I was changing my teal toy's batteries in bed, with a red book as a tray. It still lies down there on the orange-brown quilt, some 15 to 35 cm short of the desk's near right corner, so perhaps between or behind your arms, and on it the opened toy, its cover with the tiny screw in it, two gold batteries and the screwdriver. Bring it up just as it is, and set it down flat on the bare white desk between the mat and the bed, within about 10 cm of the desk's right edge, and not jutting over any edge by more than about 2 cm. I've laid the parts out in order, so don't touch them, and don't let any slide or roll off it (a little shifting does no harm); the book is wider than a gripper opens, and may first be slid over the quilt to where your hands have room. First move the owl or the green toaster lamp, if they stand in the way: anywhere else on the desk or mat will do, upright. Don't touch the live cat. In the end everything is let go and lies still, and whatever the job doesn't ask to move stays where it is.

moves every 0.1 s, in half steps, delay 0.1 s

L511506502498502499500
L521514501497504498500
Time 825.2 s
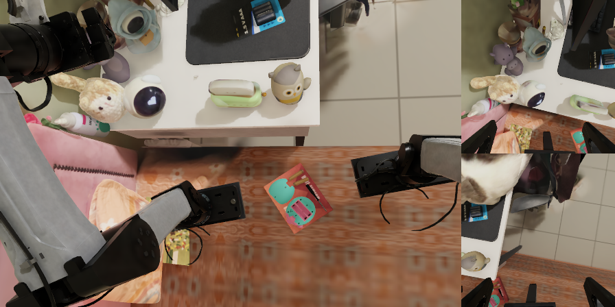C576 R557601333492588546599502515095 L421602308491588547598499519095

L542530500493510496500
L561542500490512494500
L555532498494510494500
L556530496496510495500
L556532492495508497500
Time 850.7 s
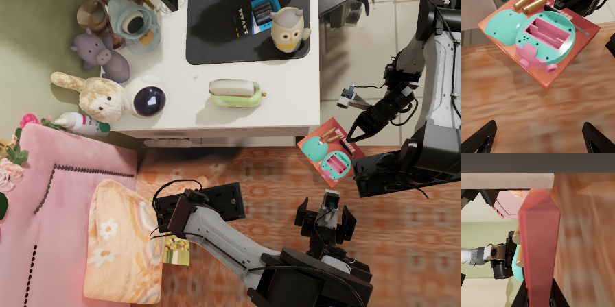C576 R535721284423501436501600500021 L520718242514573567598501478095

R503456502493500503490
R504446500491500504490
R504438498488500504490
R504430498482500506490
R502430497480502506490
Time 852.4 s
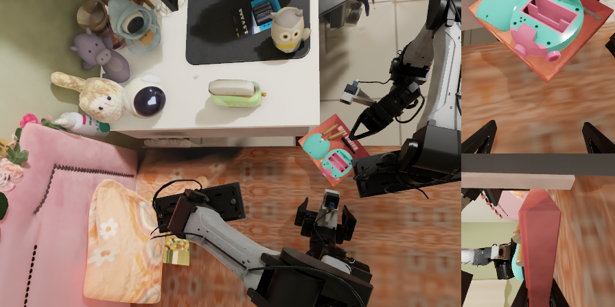C576 R536714285422503437502600503021 L520718242514573567598501478095

R501470498485498505490
R501474498486498503490
R501476498489498503490
R501478498489498503490
R501478498489498503490
R509476501489498503490
R517476503489498503490
R536472510489498503490
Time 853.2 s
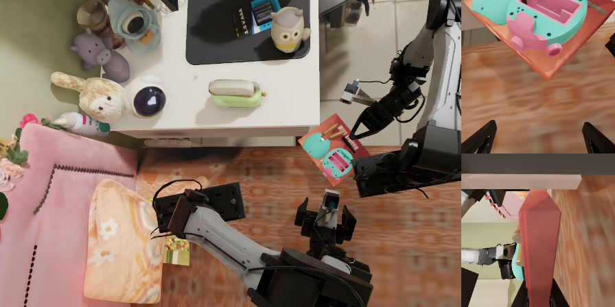C576 R536713285422501437501600501021 L520718242514573567598501478095

R555470517491496504490
R566468526492502502490
R571464526493508503490
R555458522491520504490
R537456520487528506490
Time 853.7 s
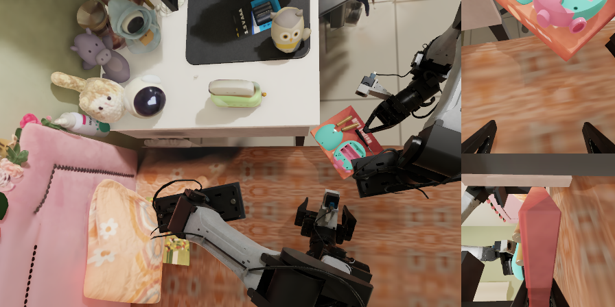C576 R545712289418503444502600503021 L520718242514573567598501478095

R526456518487536506490
R518456516488540509490
R515454521488546509490
R515460525490548508490
R514452527491550506490
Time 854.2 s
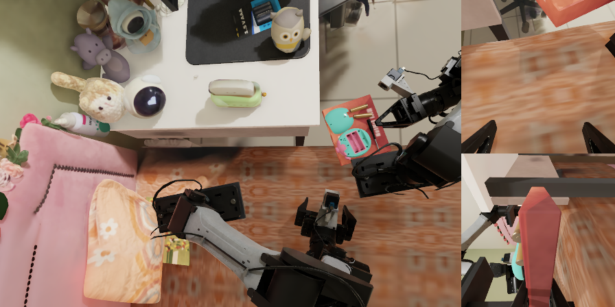C576 R551707293405501468501600500021 L520718242514573567598501478095

R514444527494550506490
R509412517495542504490
R503390511497534501490
R496374500500522500490
R493372496500516500490
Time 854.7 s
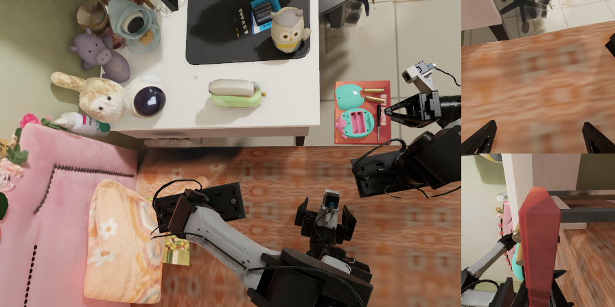C576 R553691297400498499499600498021 L520718242514573567598501478095

R485378493499512502490
R481374493496510502490
R456404504494504506490
R438434514493500508490
R434464521493498508490
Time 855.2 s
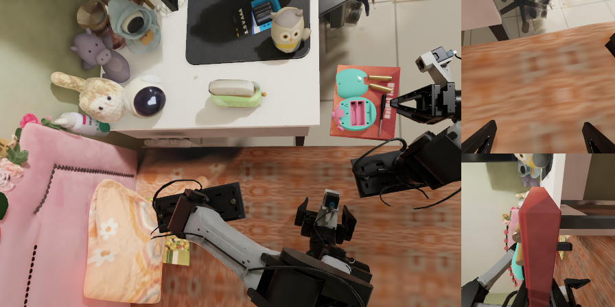C576 R548669296400502506502600501021 L520718242514573567598501478095

R429488525495496504490
R429502532500498500490
R433510534
R428516534504500498490
R430520535
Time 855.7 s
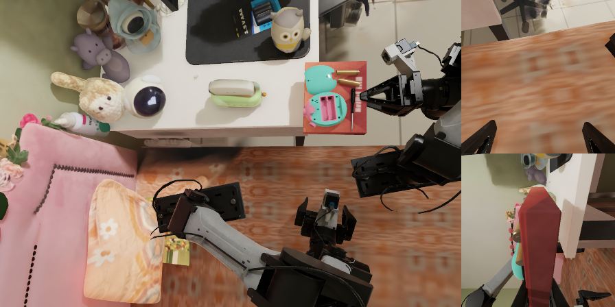C576 R532665299400499498499600497021 L520718242514573567598501478095

R436524532507502497490
R446528531507502497490
R457532528507504497490
R467532527507504497490
R479536520507504497490
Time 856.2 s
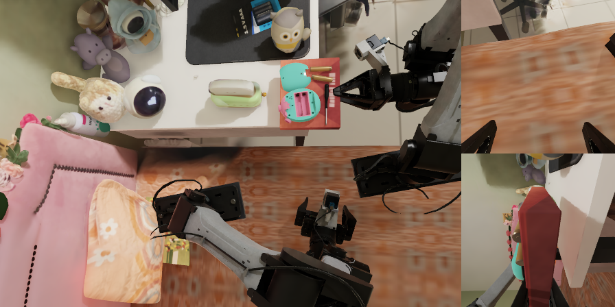C576 R520666303400500496500600496021 L520718242514573567598501478095

R492540514508502498490
R498542508508500498490
R498542503511498497490
R499542502514496497490
R497542501515496498490
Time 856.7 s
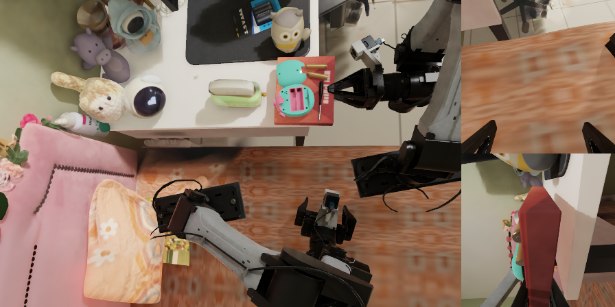C576 R519669305400500500500600492021 L520718242514573567598501478095

R498542499515494498490
R498540499515494498490
R498534496518494497490
R498530496518494497490
R499528495517494499490
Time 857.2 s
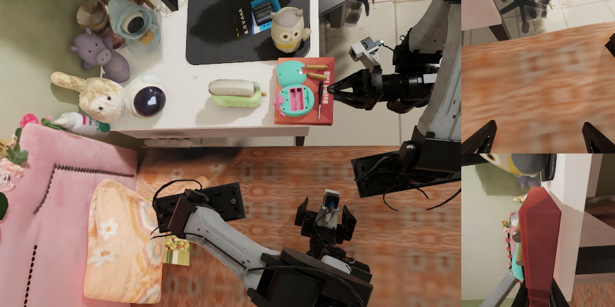C576 R519672305400500500500600492021 L520718242514573567598501478095

R499528495515494498490
R498526496515494498490
R498522496515494498490
R499516495513494498490
R500512496508496498490
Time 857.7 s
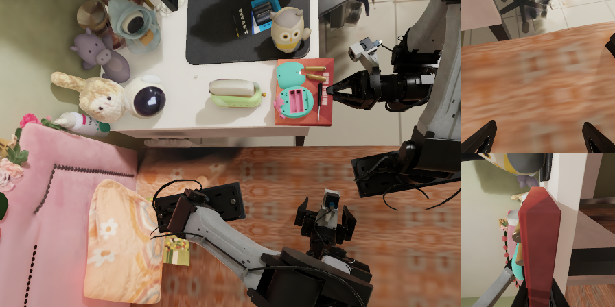C576 R518674305400500499500600496021 L520718242514573567598501478095

R500506496
R499504497
hold
hold
hold
hold
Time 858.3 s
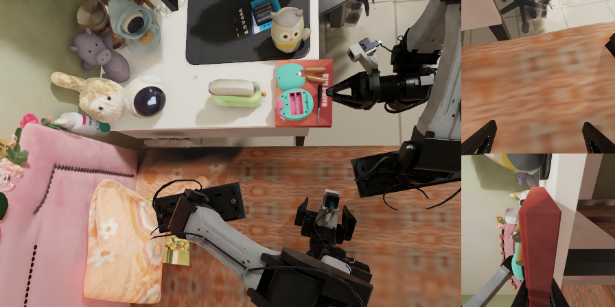C576 R518675305400501498501600500021 L520718242514573567598501478095

hold
hold
hold
hold
R501502498499498502514
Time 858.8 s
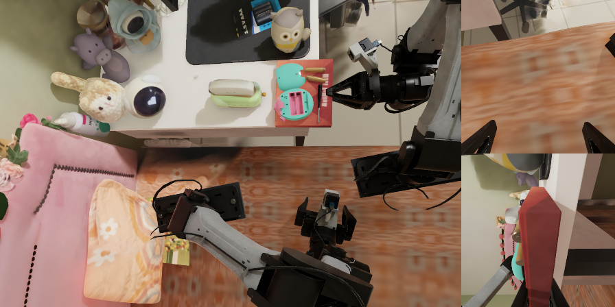C576 R518675305400501498501600500021 L520718242514573567598501478095

R501502498499498502511
R501502498500500500508
R501500505
R500500507
R500500507506504501500
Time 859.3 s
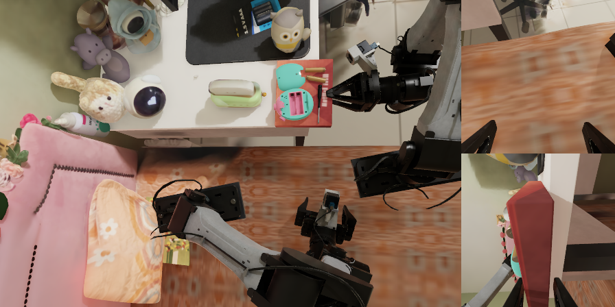C576 R518675304400501495501600496032 L520718242514573567598501478095

R500500507506504501509
R500500507504504500509
R501498505502504501505
R500498504
hold
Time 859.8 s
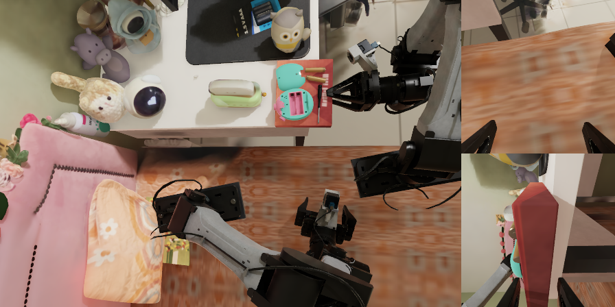C576 R518675304400501496501600499040 L520718242514573567598501478095

hold
R512500500
R523500500
R536508498
R544516494
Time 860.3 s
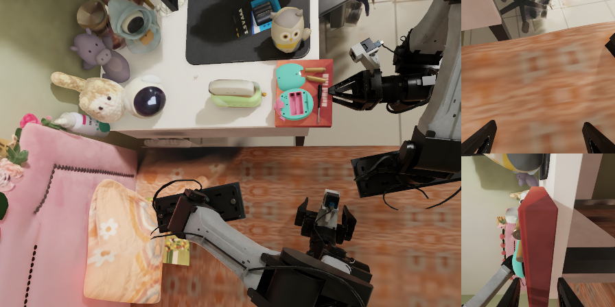C576 R520675305400500499500600499040 L520718242514573567598501478095

R528528489498492499500
R508534484498490499500
R489528484500490500500
R479520488501492498500
R476512493504494498500
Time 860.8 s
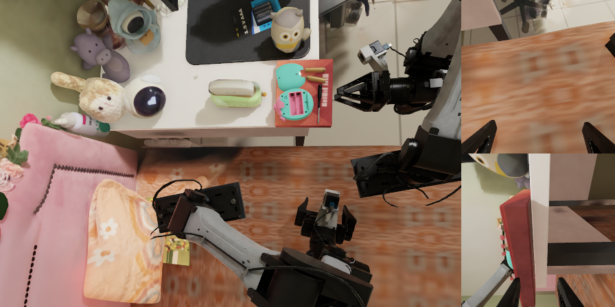C576 R524679305400500499500600497040 L520718242514573567598501478095

R476508497504498498500
R477506500
R476504502
R475504499
R475504499
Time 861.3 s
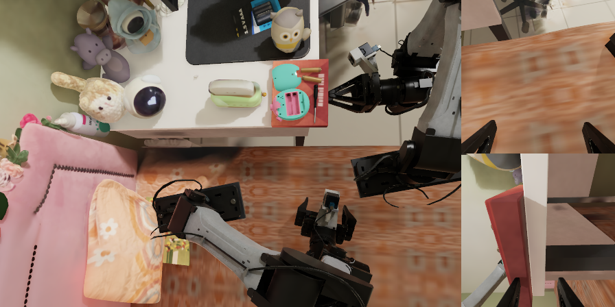C576 R519680305400500497500600498040 L520718242514573567598501478095

R484504500
R491504499
R507500497
R516496493
R542490488503502499511
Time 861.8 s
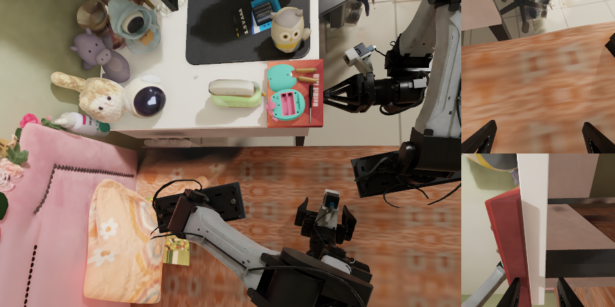C576 R517680305400500498500600498040 L520718242514573567598501478095

R558484486503504499511
R554484484505500499506
R545482480507494497508
R537484478507490497508
R534486479504492498500
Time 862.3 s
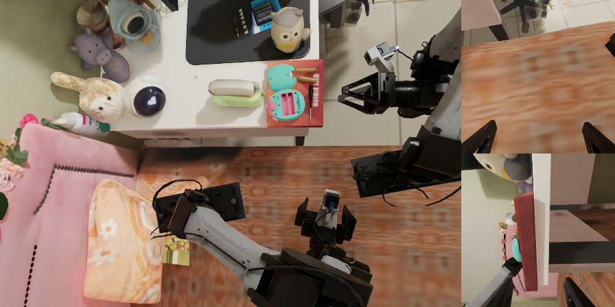C576 R527678305400500505500600497056 L520718242514573567598501478095

R530488481503494499500
R525486482501492498500
R519486484501492498500
R513486487501492498500
R514486488
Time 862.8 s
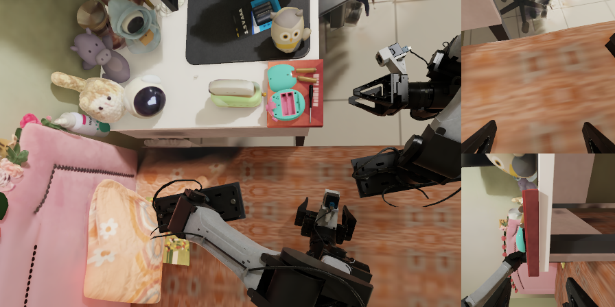C576 R532677303400500505500600499058 L520718242514573567598501478095

R514486488500496500500
R520486491
R517486491
R510488492
R504490493501494498500
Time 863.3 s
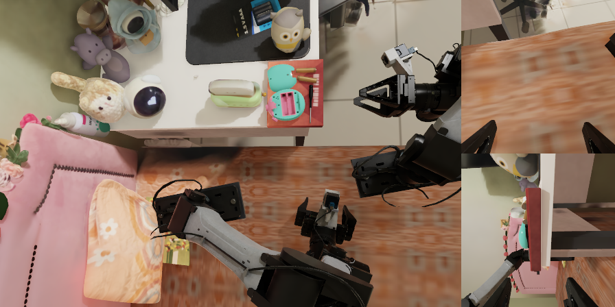C576 R535676303400499506499600498058 L520718242514573567598501478095

R503490495
R502490497
R502490497
R502492497
R500494496
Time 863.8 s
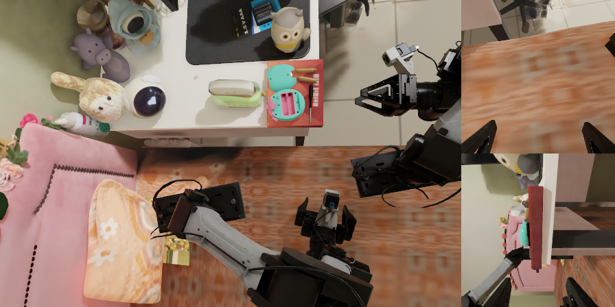C576 R535676302400500504500600500058 L520718242514573567598501478095

R500498496
hold
hold
hold
hold
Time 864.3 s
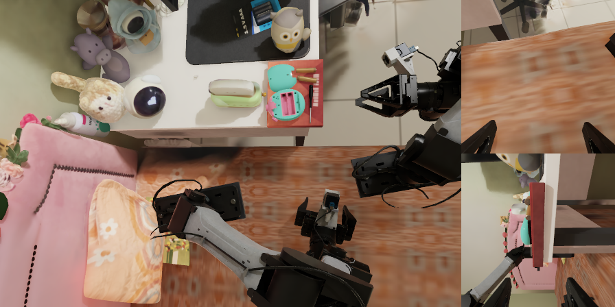C576 R535675302400500503500600499058 L520718242514573567598501478095

hold
hold
hold
hold
hold
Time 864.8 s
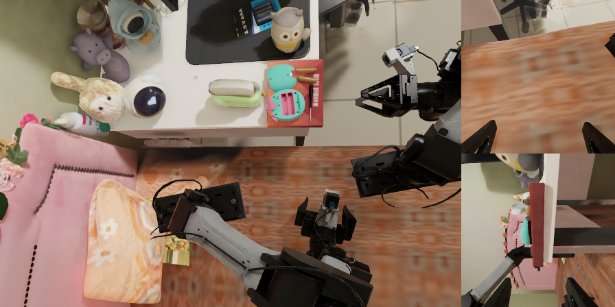C576 R535675302400500503500600499058 L520718242514573567598501478095

hold
hold
hold
hold
hold
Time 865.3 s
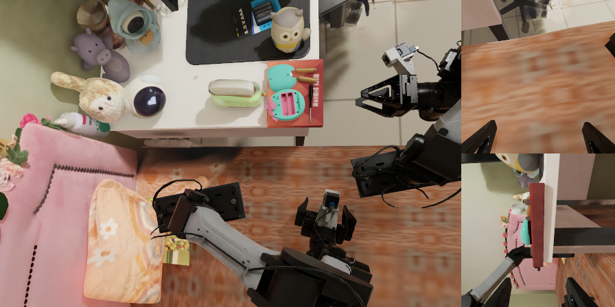C576 R535675302400500503500600499058 L520718242514573567598501478095

hold
hold
hold
hold
hold
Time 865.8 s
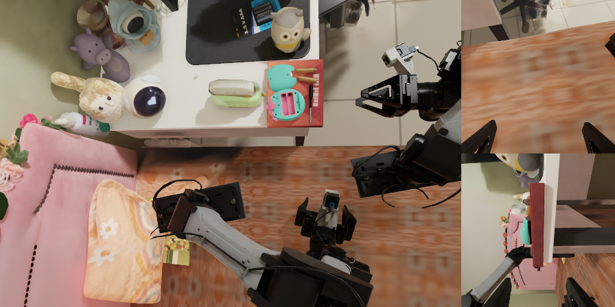C576 R535675302400500503500600499058 L520718242514573567598501478095

done
